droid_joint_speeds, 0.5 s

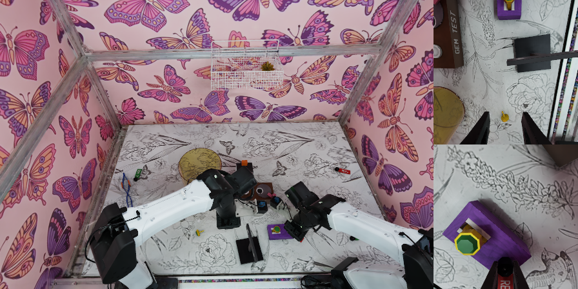R joints 30 72 35 -41 -3 -16, 181 -185 46, 14 15 -98, 72 -69 0, 15. L joints -56 92 77 -64 3 33, 176 27 154, 5 -19 -98, -100 -2 -5, 36. Camera -117 66 887, 64 0 -77, -2 -100 -2

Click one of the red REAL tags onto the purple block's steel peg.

[0.00, 0.01, -0.02, 0.03, 0.00, 0.00, 0.88, 0.00, 0.00, 0.00, 0.00, 0.00, 0.00, 0.61]
